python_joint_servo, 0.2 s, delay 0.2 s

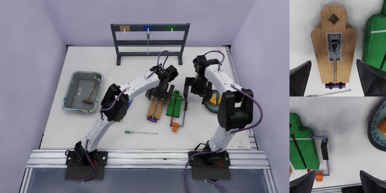R joints 8 101 79 -67 0 21, 286 -246 91, -1 0 -100, -23 -97 0, 85. L joints -48 139 125 -67 -5 -31, 310 -58 36, 15 -5 -99, -30 -95 0, 85. Camera -148 8 966, 46 1 -89, 0 -100 -1
right.servo_j([0.140, 1.771, 1.372, -1.164, 0.002, 0.366])
right.gripper.move(0.085)
left.servo_j([-0.844, 2.427, 2.173, -1.168, -0.095, -0.539])
left.gripper.move(0.085)

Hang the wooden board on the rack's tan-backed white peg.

right.gripper.move(0.086)
left.servo_j([-0.845, 2.438, 2.123, -1.108, -0.092, -0.543])
left.gripper.move(0.086)
